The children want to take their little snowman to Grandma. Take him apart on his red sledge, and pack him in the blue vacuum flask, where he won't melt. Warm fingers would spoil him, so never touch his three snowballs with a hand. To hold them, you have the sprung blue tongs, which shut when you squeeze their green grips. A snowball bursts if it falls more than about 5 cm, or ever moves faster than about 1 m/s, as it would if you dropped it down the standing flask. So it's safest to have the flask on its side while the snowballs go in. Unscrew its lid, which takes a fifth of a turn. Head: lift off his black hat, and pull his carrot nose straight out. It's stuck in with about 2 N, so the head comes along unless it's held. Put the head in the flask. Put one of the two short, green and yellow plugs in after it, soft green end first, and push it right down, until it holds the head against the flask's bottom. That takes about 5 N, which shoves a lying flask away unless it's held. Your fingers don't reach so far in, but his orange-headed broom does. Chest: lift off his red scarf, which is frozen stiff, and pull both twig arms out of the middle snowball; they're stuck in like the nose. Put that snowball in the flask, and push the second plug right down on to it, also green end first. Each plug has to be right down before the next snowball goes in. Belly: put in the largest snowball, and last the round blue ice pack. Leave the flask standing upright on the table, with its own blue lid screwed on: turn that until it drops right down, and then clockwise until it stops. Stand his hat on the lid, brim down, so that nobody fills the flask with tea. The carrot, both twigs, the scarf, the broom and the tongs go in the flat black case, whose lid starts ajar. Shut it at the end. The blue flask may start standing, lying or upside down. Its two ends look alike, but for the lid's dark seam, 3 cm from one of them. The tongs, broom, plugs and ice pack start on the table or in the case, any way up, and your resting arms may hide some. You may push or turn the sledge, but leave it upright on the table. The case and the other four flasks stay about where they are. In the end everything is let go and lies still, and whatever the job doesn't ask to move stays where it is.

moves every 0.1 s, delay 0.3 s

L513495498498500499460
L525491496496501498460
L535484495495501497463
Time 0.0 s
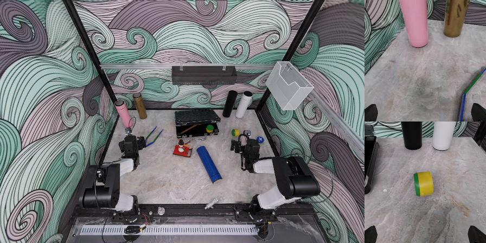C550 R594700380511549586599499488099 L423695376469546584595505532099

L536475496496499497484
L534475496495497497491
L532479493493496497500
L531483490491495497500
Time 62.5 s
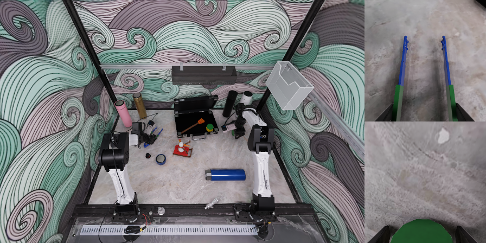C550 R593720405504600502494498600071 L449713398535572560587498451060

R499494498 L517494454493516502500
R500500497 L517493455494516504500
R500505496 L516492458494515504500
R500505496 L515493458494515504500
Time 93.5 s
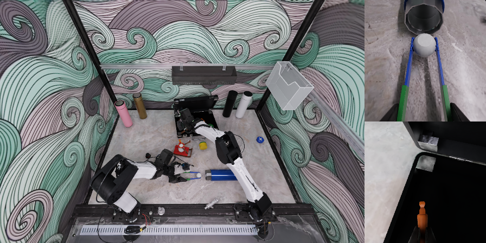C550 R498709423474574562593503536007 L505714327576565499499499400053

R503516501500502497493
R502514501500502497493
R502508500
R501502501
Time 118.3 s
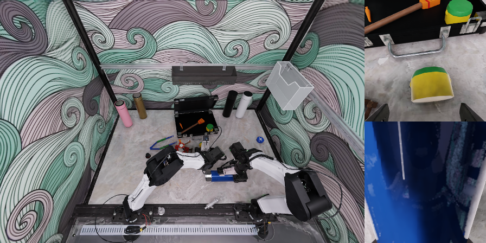C550 R574715327504600504501496600064 L533712370501559581600502498075

L505502508501502497500
L504504510
L503505510
L503505510
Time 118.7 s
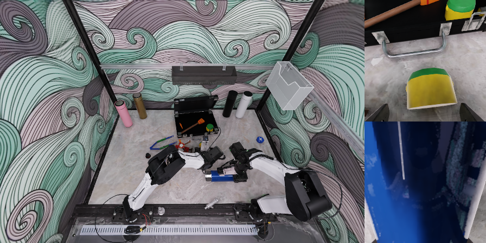C550 R574715327504600504501496600064 L533714372502558581600501497075

L505501509
L505498507501501497500
L506496506501501497500
L506494506501501497500
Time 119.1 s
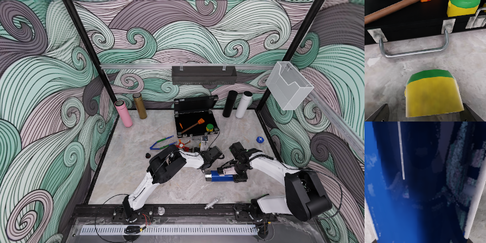C550 R574715327504600504501496600064 L533717373501559581600502497075

L506494506501501497500
L506494506501501497500
L506494506501501497500
L506495504501501498500
L504496503
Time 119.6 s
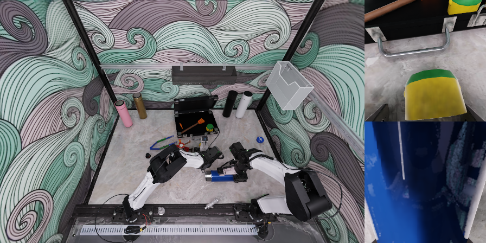C550 R574715327504600504501496600064 L533717374502559581600502497075

L502498501
hold
hold
hold
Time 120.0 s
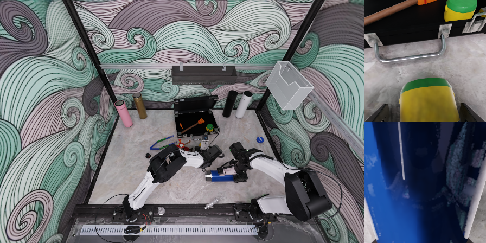C550 R574715327504600504501496600064 L534716375503558581600500496075

L500500500500500500467
L500500500500500500467
L500500500500500500482
L500500500500500500493
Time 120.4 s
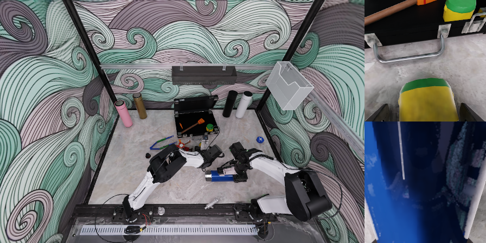C550 R574715327504600504501496600064 L534716375503558581600500496061

L500500500500500500493
L500500500500500500493
L500478500
L501456500501500499490
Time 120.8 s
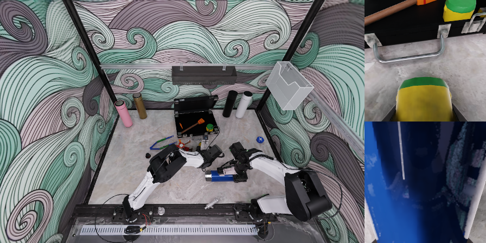C550 R574715327504600504501496600064 L534716375504558581600500496050

L500437498501502499490
L498420495501503498490
L496419492502506498490
L494429489501507499490
L490452483500512501490
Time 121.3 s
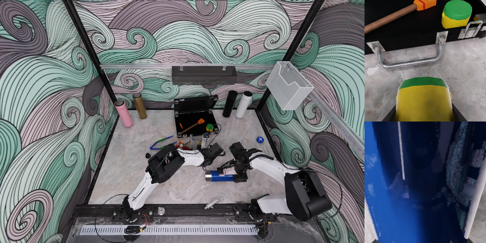C550 R574715327504600504501496600064 L534706375504559581600500495050

L489470478499516502490
L486486472499521503490
L489491471500525501490
L492490471501527499490
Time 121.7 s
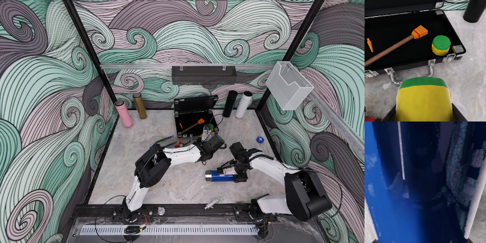C550 R574715327504600504501496600064 L533689372513558581599499485050

L496487472502528497490
L499484472503529495490
L500484471503530494490
L500485470503530495490
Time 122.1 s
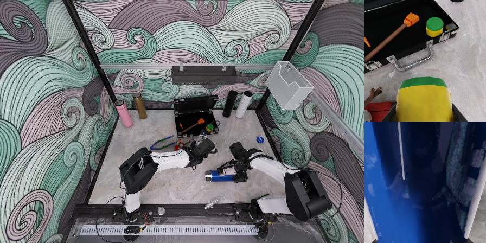C550 R574715327504600504501496600064 L527691362528562573593502463050

L499486469503530495490
L499490468503531495490
L498494467503531495490
L498500466503531495490
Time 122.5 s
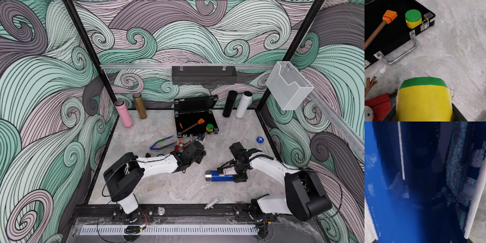C550 R574715327504600504501496600064 L524691354547562563580501440050

L499504464503532495490
L499509464503532495490
L499511464503532494490
L499514464503532494490
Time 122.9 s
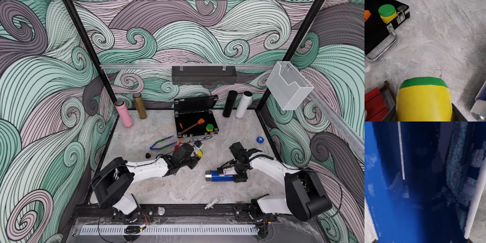C550 R574715327504600504501496600064 L520695346562563547561500421050

L499515464503532493490
L500515465503531493490
L500516467503529494490
L501512472503524494490
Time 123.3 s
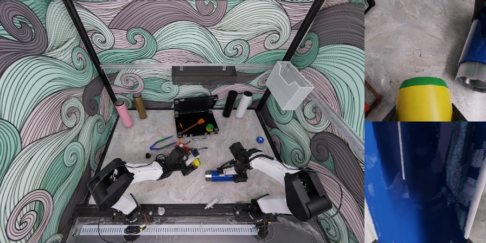C550 R574715327504600504501496600064 L517703338572563528538498407050

L501508475503520494490
L501506478502518494490
L500506480502515495490
L500504484501512496490
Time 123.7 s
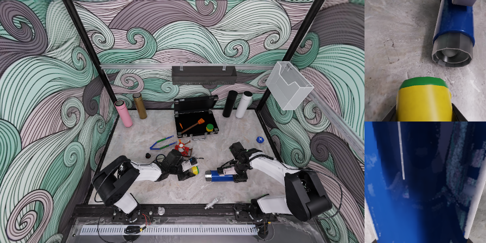C550 R574715327504600504501496600064 L516710331577562512517498401050

L503502486501509496490
L506501489500507496490
L507502490500506496490
L508502489499505497490
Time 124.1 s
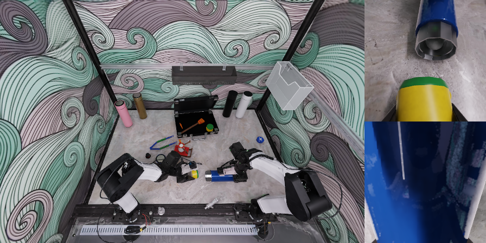C550 R574715327504600504501496600064 L516712328579561505507499400050

L509500490500505496490
L510499490500505496490
L508497492500504496490
L506495493500504496490
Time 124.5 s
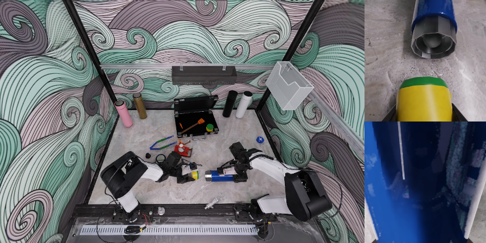C550 R574715327504600504501496600064 L517715327579561503505499400050

L505493493500503496490
L505493493500503497490
L504494493500503497490
L504494493499503497490
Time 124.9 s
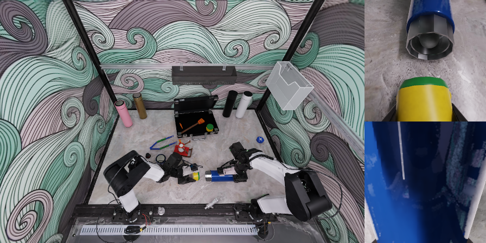C550 R574715327504600504501496600064 L518716327579561503504499400050

L503494495499502497490
L502495496500502497490
L501496497
L500498498
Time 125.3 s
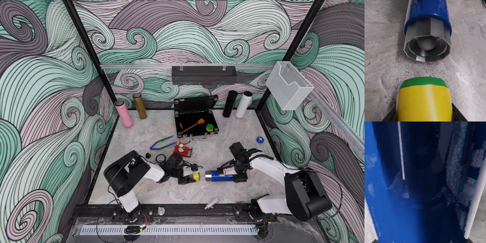C550 R574715327504600504501496600064 L518715326580560501502499400050

L499499498
L499500498
hold
hold
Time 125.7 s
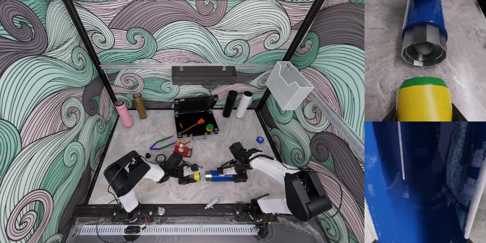C550 R574715327504600504501496600064 L519714326581558500501499400050

hold
hold
L505500501500501500490
L510500502
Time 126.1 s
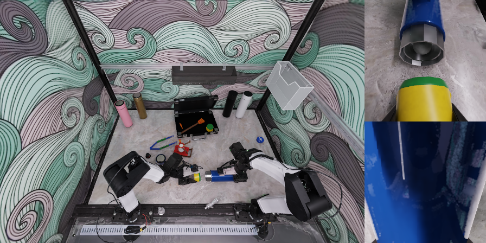C550 R574715327504600504501496600064 L519714325582558500501499400050

L513500503500502500490
L513500505
L512502506
L510504504499501501490
L511505504
L512505505499502501490
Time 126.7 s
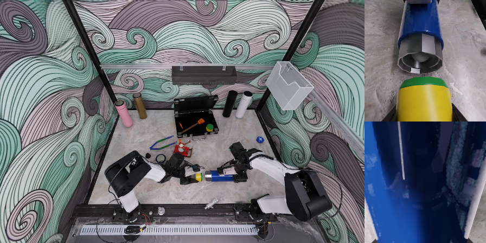C550 R574715327504600504501496600064 L522713325582557499499500400050

L511504504
L508504504
L505504502
L503505502
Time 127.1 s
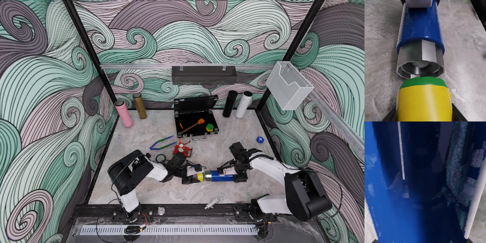C550 R574715327504600504501496600064 L525713326582557498497500400050

L502506502
L502506502
L502506501
L502505501
L501503500
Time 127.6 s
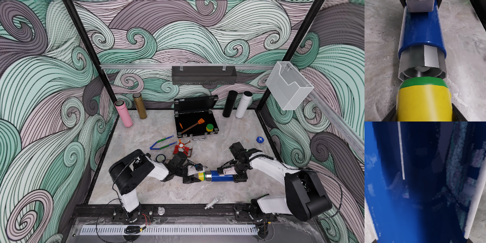C550 R574715327504600504501496600064 L526713326582556497497500400050

hold
hold
hold
hold
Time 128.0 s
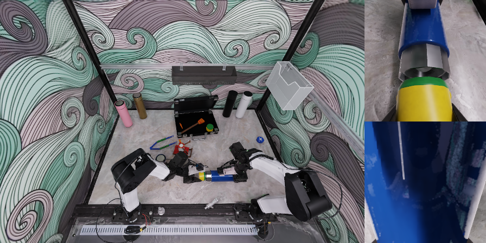C550 R574715327504600504501496600064 L526714327582557497497499400050

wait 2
L501500503501498501490
L502501506502497502490
L502501506502496502490
L503502507502496502490
L503502506502496501490
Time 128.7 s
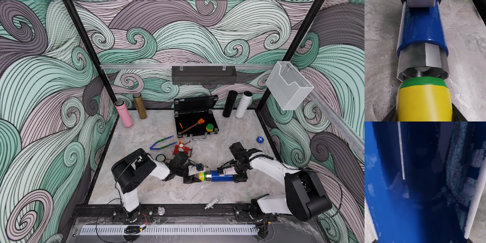C550 R574715327504600504501496600064 L527714326582558496496498400050

L505502506501497501490
L506501506501497501490
L507499507502496500490
L507499506502496500490
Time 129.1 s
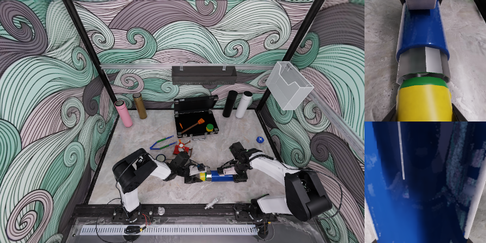C550 R574715327504600504501496600064 L528715326581558497497499400050

L507500506501496501490
L509499507501496501490
L507499507501496501490
L508499507502496500490
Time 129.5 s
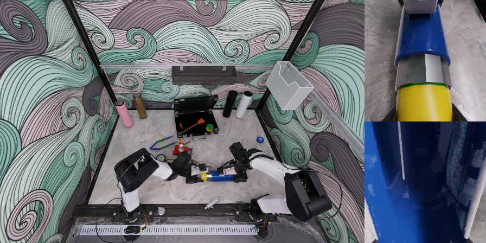C550 R574715327504600504501496600064 L530715326581558497497499400050

L510499507502497500490
L509499507502497500490
L507498504501498499490
L504497501500499498490
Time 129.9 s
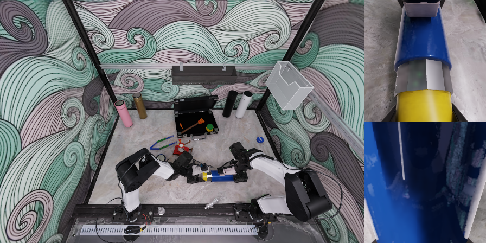C550 R574715327504600504501496600064 L532715326581559497497498400050

L504497500
L504497500
L503497501
L503497500
L503497500
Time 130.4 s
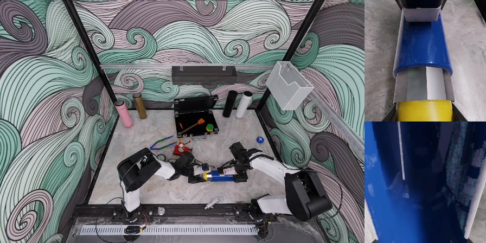C550 R574715327504600504501496600064 L533715326581559496497498400050

L503497501
L503497501
L503497501
L503497501
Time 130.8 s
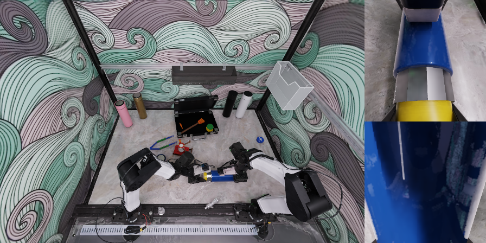C550 R574715327504600504501496600064 L533715326581559496497497400050

L503497501502501498514
L503497501502501498513
L503497501502501498510
L501497502
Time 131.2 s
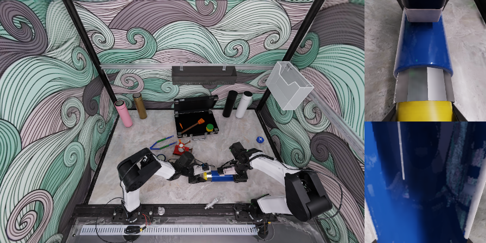C550 R574715327504600504501496600064 L533715326581559496498497400052

L499499502
L497502501
L490502501
L486502501501500502500
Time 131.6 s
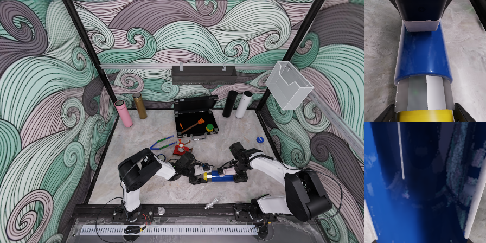C550 R574715327504600504500496600064 L535713326583556497497499400062

L482502501
L480502500
L482500499501501501500
L484499499
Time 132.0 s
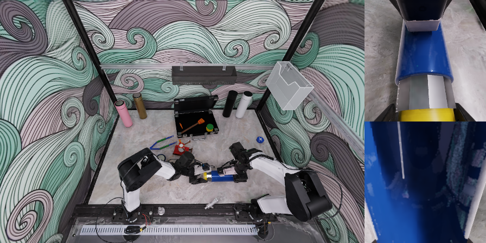C550 R574715327504600504500496600064 L533714327582557497497500400062

L486499498
L486501497499500501500
L486502495497499502500
L487502495497499502500
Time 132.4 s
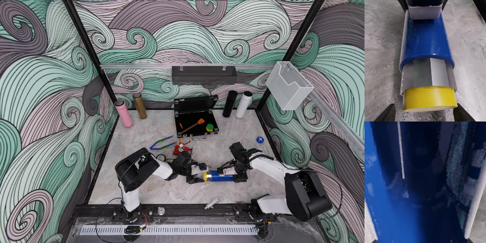C550 R574715327504600504500496600064 L530714328583556497496501400062

L490500497
L492500497
L492500497
L493501497
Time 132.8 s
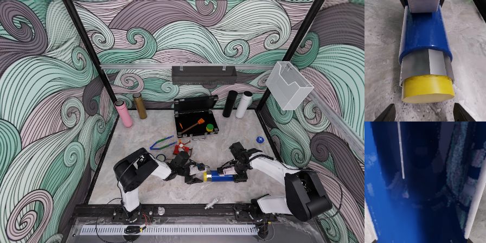C550 R574715327504600504500496600064 L528714327582557497496500400062

L493500497
L494501497
L496501498
L497502499
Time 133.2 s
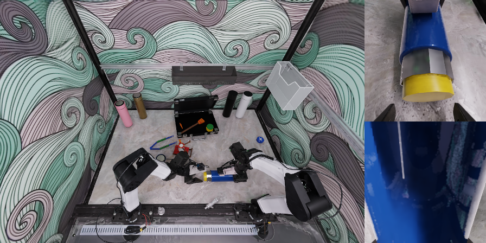C550 R574715327504600504500496600064 L527714327582557497496500400062

hold
hold
hold
hold
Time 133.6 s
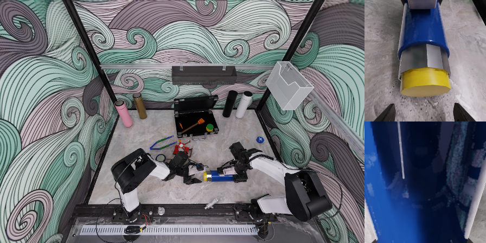C550 R574715327504600504500496600064 L526714327582558497497498400062

hold
L501501501498496495460
L502503502496492491460
L505503502498489486461
L509501504501487483483
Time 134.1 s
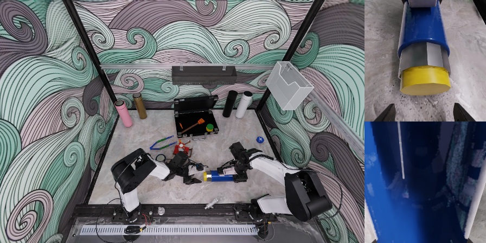C550 R574715327504600504500496600064 L526714326582557497497498400045

L511495507503488482493
L512488511505489481500
L514484514505491484500
L514484513505493488500
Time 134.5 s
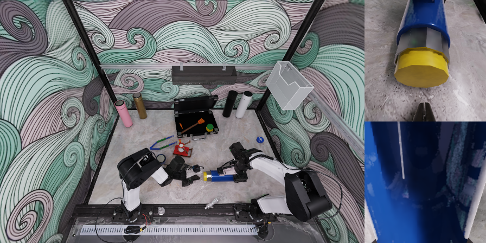C550 R574715327504600504500496600064 L525719324587549502506493400002

L515485511505495491500
L514489510505496494500
L513494510504497496500
L512496510503497497500
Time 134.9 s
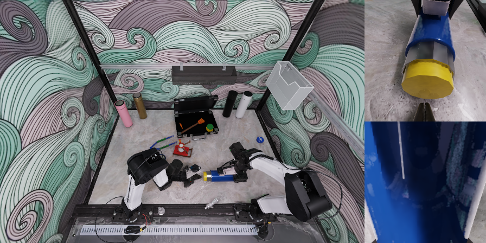C550 R574715327504600504500496600064 L527715326592538508511495401002

L510501507502497499500
L509506504500497501500
L510508503499497502500
L510509503499498502500
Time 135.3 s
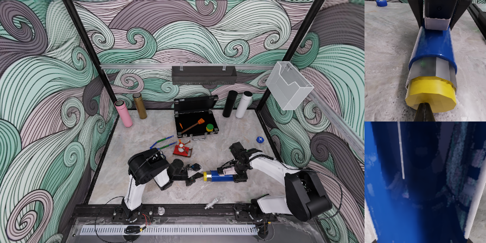C550 R574715327504600504500496600064 L529714327593536509511497401002

L511508504499498502500
L512508504
L513506503
L514506503
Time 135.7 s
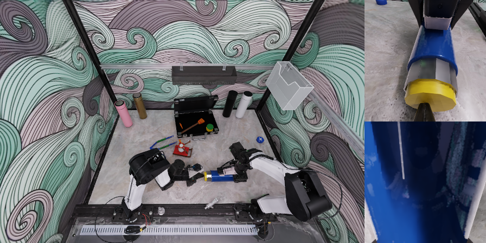C550 R574715327504600504500496600064 L531715327592537509512496401002

L514505503
L514505503
L515504503
L515504503
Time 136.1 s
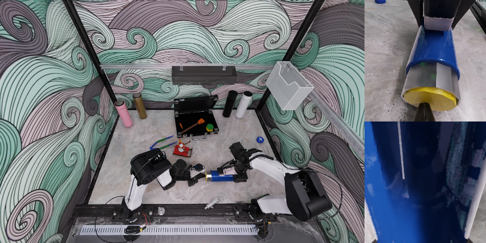C550 R574715327504600504501496600064 L533715327592538509512496401002

L517503503
L517503503
L516503503
L515503504
